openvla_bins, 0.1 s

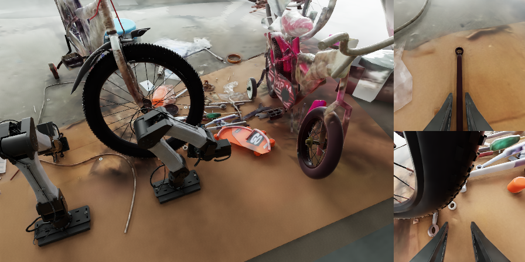R -12 79 1204, -28 -6 96, 95 8 29, 41. L -667 74 1278, -25 5 97, 93 -26 25, 24. Camera 989, 0 -69 -73

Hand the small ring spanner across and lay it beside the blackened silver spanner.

125 129 131 139 125 108 113 128 128 128 128 128 128 66
